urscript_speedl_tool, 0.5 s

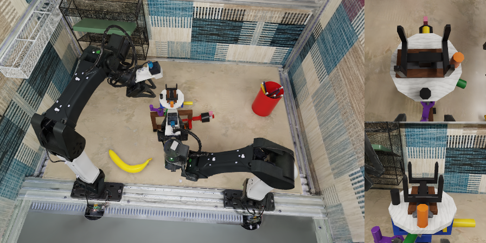R -22 688 415, -5 1 100, 100 1 5, 30. L -95 656 498, 70 72 4, 4 2 -100, 31. Camera 946, 2 87 49, 100 -2 0

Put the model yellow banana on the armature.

speedl(in_tool([0.017, 0.028, -0.009, 0.00, -0.04, -0.06]), a=5) # right
rq_move(168) # right
speedl(in_tool([-0.004, 0.053, -0.016, -0.04, -0.10, -0.01]), a=5) # left
rq_move(104) # left
